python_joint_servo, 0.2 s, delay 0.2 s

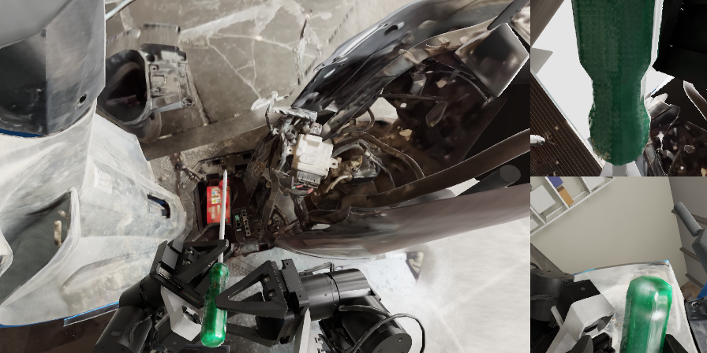R joints 26 79 99 26 -67 -16, 182 52 945, -16 94 29, 55 -16 82, 47. L joints -4 62 70 36 48 10, 262 66 897, 44 -78 45, -46 -62 -64, 7. Camera 216 4 1357, 33 1 -94, 3 -100 0
right.servo_j([0.455, 1.375, 1.723, 0.455, -1.169, -0.282])
right.gripper.move(0.047)
left.servo_j([-0.069, 1.082, 1.226, 0.631, 0.841, 0.172])
left.gripper.move(0.007)

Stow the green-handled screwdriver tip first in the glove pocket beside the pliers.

right.servo_j([0.432, 1.367, 1.699, 0.514, -1.169, -0.204])
right.gripper.move(0.048)
left.servo_j([-0.070, 1.082, 1.225, 0.635, 0.843, 0.240])
left.gripper.move(0.000)
